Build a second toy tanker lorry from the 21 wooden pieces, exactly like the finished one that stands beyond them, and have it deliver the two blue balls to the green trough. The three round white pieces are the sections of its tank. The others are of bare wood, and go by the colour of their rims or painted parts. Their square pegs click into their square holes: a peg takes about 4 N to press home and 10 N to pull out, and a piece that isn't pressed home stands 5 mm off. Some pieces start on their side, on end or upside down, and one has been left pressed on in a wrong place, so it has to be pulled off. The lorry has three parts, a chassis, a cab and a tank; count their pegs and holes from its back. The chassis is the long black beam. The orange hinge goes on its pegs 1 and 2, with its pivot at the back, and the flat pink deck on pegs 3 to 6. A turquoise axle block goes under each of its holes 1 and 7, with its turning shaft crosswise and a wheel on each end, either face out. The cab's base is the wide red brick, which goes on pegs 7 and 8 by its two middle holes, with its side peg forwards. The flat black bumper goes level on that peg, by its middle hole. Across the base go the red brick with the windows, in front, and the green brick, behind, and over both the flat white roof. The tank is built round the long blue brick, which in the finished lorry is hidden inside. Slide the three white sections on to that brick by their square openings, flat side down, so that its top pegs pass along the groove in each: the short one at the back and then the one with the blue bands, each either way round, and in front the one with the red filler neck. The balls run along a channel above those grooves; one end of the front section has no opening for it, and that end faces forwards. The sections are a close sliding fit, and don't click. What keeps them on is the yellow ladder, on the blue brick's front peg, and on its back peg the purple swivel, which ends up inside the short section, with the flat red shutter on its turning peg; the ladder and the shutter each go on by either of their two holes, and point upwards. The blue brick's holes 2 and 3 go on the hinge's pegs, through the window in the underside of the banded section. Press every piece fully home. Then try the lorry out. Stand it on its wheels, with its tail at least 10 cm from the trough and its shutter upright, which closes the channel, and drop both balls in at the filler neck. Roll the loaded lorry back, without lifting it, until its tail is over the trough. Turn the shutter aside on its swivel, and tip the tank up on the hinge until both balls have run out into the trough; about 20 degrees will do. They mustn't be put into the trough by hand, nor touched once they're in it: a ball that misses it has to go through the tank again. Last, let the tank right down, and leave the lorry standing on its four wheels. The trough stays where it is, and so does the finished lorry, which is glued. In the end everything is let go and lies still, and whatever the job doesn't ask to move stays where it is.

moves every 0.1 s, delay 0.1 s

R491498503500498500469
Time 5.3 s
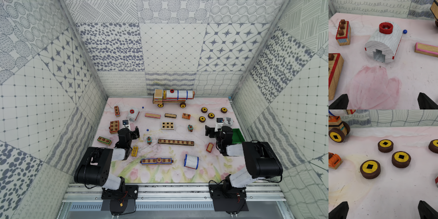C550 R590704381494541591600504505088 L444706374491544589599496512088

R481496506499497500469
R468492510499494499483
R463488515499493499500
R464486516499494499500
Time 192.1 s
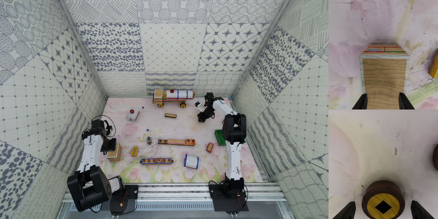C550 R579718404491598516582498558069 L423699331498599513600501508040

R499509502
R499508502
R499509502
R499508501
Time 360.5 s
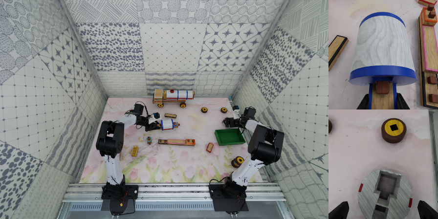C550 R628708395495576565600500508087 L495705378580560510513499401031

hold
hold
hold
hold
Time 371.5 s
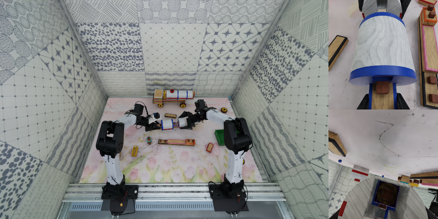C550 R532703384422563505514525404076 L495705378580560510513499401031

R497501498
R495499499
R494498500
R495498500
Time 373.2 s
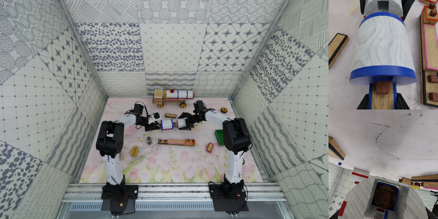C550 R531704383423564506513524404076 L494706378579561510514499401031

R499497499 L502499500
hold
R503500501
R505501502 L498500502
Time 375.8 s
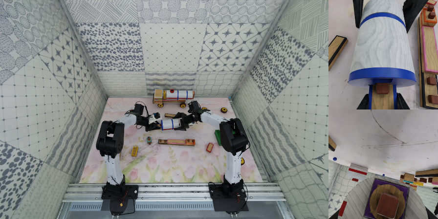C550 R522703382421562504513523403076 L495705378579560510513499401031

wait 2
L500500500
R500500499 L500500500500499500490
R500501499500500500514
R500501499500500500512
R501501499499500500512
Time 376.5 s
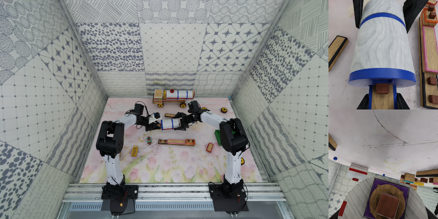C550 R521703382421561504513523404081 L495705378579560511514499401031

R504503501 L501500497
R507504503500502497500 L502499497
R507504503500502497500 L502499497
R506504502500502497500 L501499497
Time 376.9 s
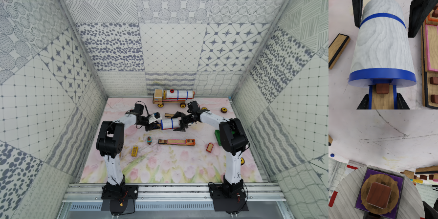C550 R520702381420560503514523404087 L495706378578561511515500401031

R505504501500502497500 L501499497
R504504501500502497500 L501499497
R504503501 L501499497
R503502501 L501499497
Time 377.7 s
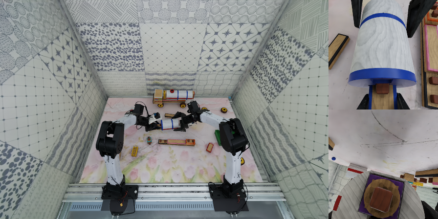C550 R521703382422562504513523404087 L495706378579561511515500401031

hold
hold
hold
hold
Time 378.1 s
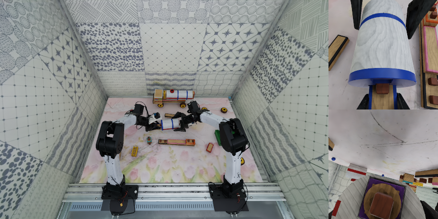C550 R521703381422562504513523404087 L495705378579560511514499401031

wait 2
R500498500
R504489500501501501500
R509481500503501502500
R514468499505502502500
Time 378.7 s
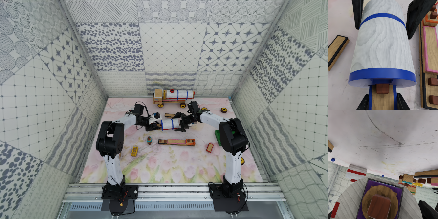C550 R522703381422562504513523403087 L495705378579560511514499401031

R517459497506503503500
R518458494507500499500
R518462492507498495500
R521475488507495487500
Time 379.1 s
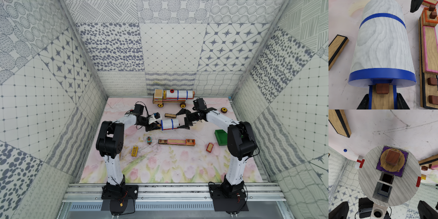C550 R528690381421561512509530405087 L495705378579560511514499401031

R524483486509493481500
R528491481510492477463
R531496478511491474463
R533501477511491473479
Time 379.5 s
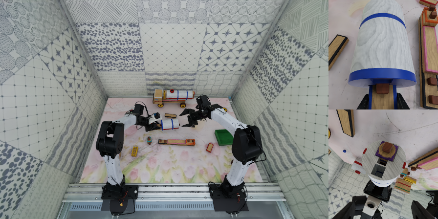C550 R535685376433573513520535408051 L495705378579560511514499401031

R534505476511490473500
R535510475510490472500
R536515473509490471500
R535517473510490471500
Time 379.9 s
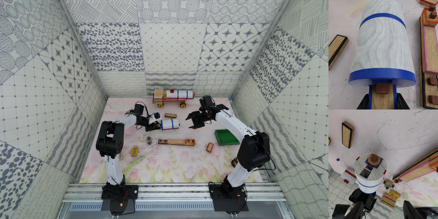C550 R545685371448584518533538414050 L495705378579560511514499401031

R534517474510489471500
R535517476511489471500
R536516479511489472500
R536518480511490471500
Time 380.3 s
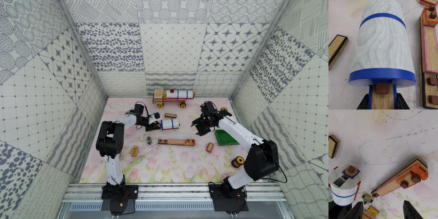C550 R556690360472593522551534421050 L495705378579560511514499401031

R535517482512490472500
R534516485513490472500
R534515488514490472500
R534515490514490472500
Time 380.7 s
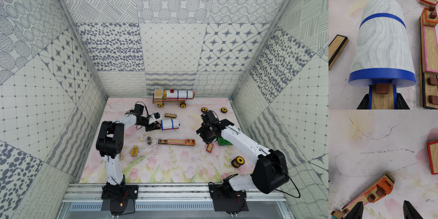C550 R565696353490596528564528428050 L495705378579560511514499401031

R533516492514490472500
R532517494514491471500
R530516496514491472500
R522508502512493479500
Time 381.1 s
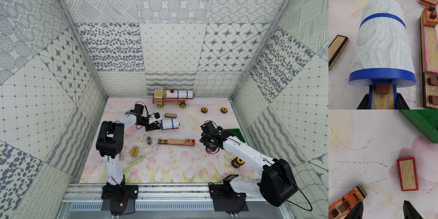C550 R574703346510592537576517438050 L495705378579560511514499401031

R519506506512494481500
R516505508511495483500
R514508505510495483500
R512506505509496485500
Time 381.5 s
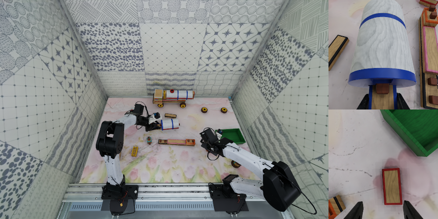C550 R579708344523586545582508443050 L495705378579560511514499401031

R509503508508496488500
R507501510508497490500
R505501510507497491500
R504503509506498491500
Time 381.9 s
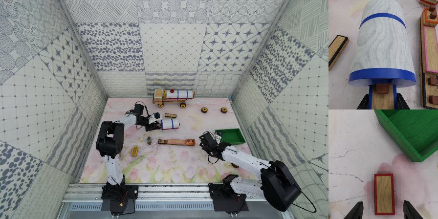C550 R582711344529581551584504446050 L495705378579560511514499401031

R504505507504497491500
R504506506504498491500
R504503505503498493500
R502500505503498494500
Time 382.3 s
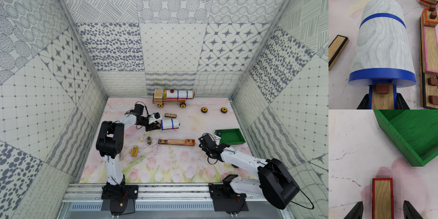C550 R583713345531579553585502447050 L495705378579560511514499401031

R501498505502499495500
R502499504502499495500
R502499503501499495500
R502499503501499495500
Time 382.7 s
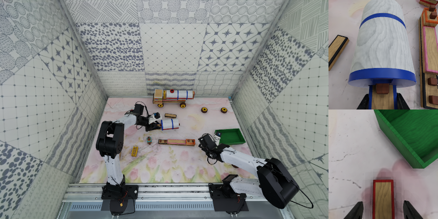C550 R583713346532578554585502448050 L495705378579560511514499401031

R502500502501499496500
R501499502
hold
hold
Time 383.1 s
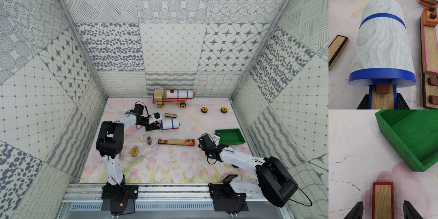C550 R583712346534576556586499449050 L495705378579560511514499401031

hold
hold
R500507501
R501511502
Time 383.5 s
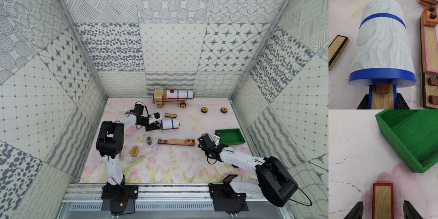C550 R583713347534575556586499449050 L495705378579560511514499401031

R502514503
R501510504
R500507506
R501507506
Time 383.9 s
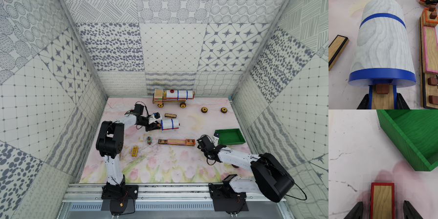C550 R583717347535576556587497450050 L495705378579560511514499401031

R502508505
R502509504
R501507504
R501505504
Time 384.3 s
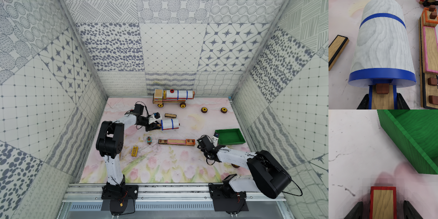C550 R584719348535575556586497450050 L495705378579560511514499401031

R500502503
R500502502
hold
hold
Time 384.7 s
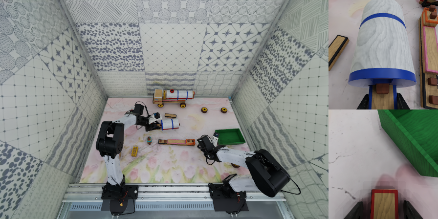C550 R584719349535575557586498450050 L495705378579560511514499401031

R500502499
R499502499
R499501499
hold
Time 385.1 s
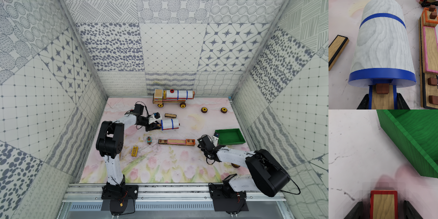C550 R584720349534575556586499449050 L495705378579560511514499401031

hold
hold
R500500500499500500460
R500500500499500500460
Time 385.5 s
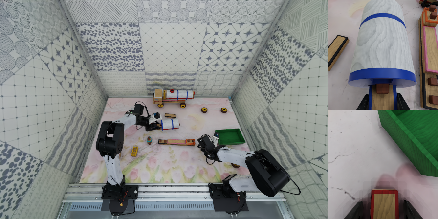C550 R584720349534576556586499449041 L495705378579560511514499401031

R500500500499500500469
R500499500500500500470
R500499500500500500470
R500500500
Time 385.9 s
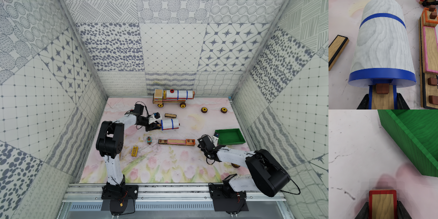C550 R584720349533576556586499449031 L495705378579560511514499401031

R500499500
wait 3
R500490500504500502490
R500480500508500505490
R498472503504503510490
R496472505497506514490
R491477509489508517490
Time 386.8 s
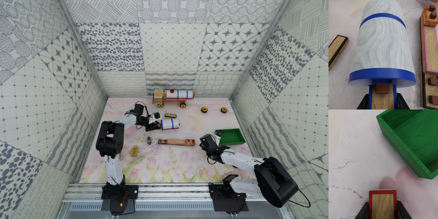C550 R584713349530575559585507448031 L495705378579560511514499401031

R486481512486509520490
R483489510484509521490
R481495508482509521490
R478497509482509522490
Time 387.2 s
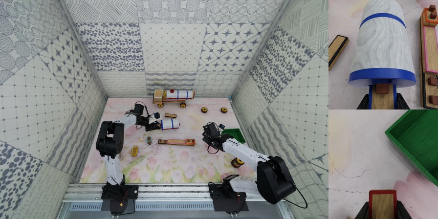C550 R582705356520586548578515439031 L495705378579560511514499401031

R476495512483510522490
R475495513483510523490
R475496513483510523490
R474497513483510523490
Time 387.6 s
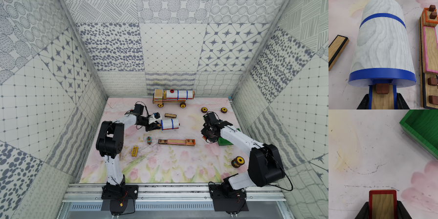C550 R575703363503595530567520428031 L495705378579560511514499401031

R473497514483511523490
R471498514483511523490
R471497515483511523490
R470498514483511523490
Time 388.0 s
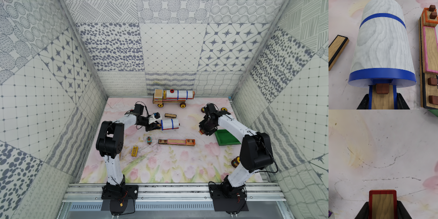C550 R569702370485598516555521419031 L495705378579560511514499401031

R470498514482511523490
R469498513482511523490
R469498514482511523490
R468499513482511523490
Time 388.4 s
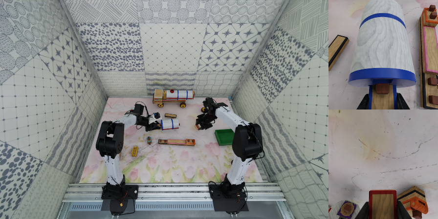C550 R562701376469595505544519412031 L495705378579560511514499401031

R467499513481511523490
R466500511481511523490
R465500511480511524490
R464500509480511524490
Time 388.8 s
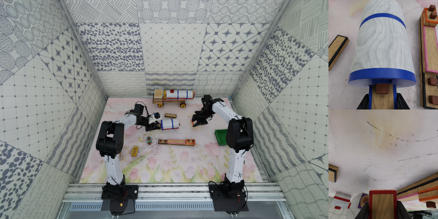C550 R553702382449586494531512406031 L495705378579560511514499401031

R464500508481510523490
R472499504485508518490
R474500501487507515490
R475500499489506513490
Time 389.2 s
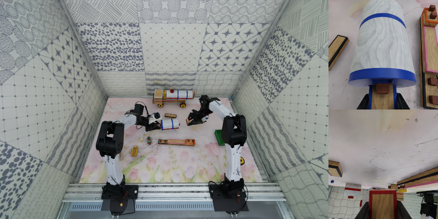C550 R546703385434575488521503402031 L495705378579560511514499401031

R475502500491505512490
R477504501492504511490
R478506499494503508490
R479507497494501506490
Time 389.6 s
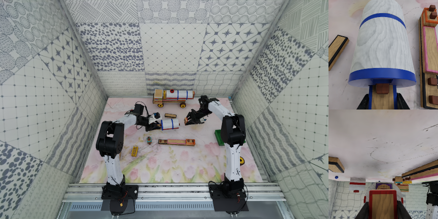C550 R542703386429569488517500401031 L495705378579560511514499401031

R480508496495501504490
R482509495496500504490
R483510496496500503490
R487509495496500503490
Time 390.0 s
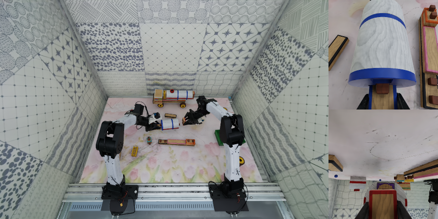C550 R539703386427568488516500401031 L495705378579560511514499401031

R489507496496500503490
R491507496496500503490
R492507495496500503490
R492507495496500503490
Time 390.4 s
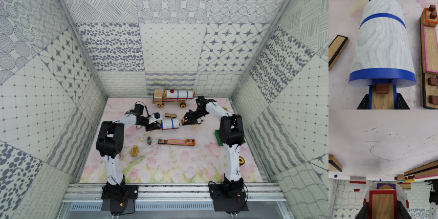C550 R538704386427568489516500401031 L495705378579560511514499401031

R492507495496500502490
R492506496496500502490
R494504497497500501490
R497503498
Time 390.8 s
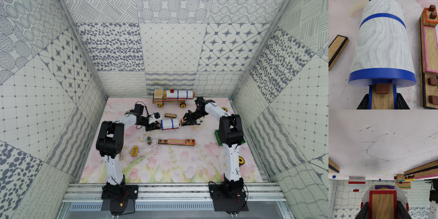C550 R536705385426566486516497401031 L495705378579560511514499401031

R500501500
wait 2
R499501500
R498502500
R497502500
